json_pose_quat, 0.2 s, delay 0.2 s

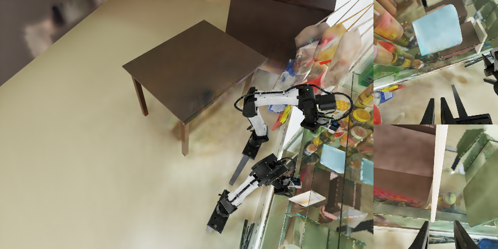R 287 48 90, 87 3 -49, 15 -97 20, 32. L 221 272 390, 54 0 -84, -21 -97 -14, 8. Camera -51 -518 1315, -27 46 -85, 86 51 0
{"right": {"position": [0.287, 0.048, 0.090], "rotation": [0.048, 0.854, 0.113, 0.505], "gripper": 0.032}, "left": {"position": [0.221, 0.272, 0.390], "rotation": [0.039, -0.951, 0.124, -0.280], "gripper": 0.008}}

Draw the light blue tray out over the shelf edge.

{"right": {"position": [0.269, 0.016, 0.156], "rotation": [0.039, 0.893, 0.140, 0.426]}, "left": {"position": [0.255, 0.270, 0.382], "rotation": [0.099, -0.905, 0.238, -0.339], "gripper": 0.007}}
